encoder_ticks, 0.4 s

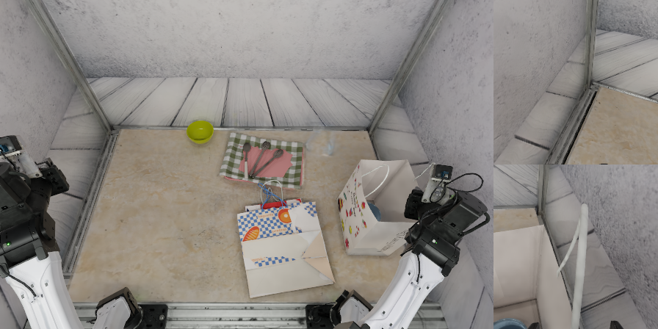R joints -44 54 58 -30 -16 -23, 256 -493 319, 81 -40 -43, -33 -92 22, 44. L joints 30 55 78 -42 5 2, 265 443 420, 86 39 -33, 41 -91 0, 25. Camera -102 -17 959, 57 -1 -82, 0 -100 1
1542,2666,2709,1701,1861,1790,44,2384,2676,2932,1570,2110,2070,25

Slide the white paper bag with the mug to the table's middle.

1555,2683,2708,1723,1875,1795,0,2384,2676,2932,1570,2110,2070,26
